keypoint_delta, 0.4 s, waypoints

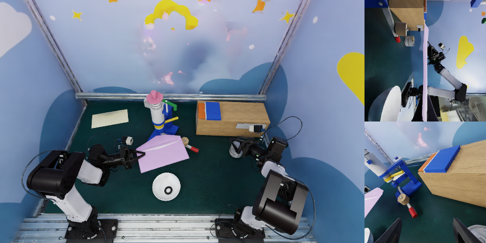R 269 704 474, -64 21 74, 73 47 50, 68. L -163 728 401, 97 2 25, 2 -100 1, 2. Camera 880, 2 77 63, 100 -2 0

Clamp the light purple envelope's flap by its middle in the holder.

R455527525470528428461490487 L497507520501503497501494498
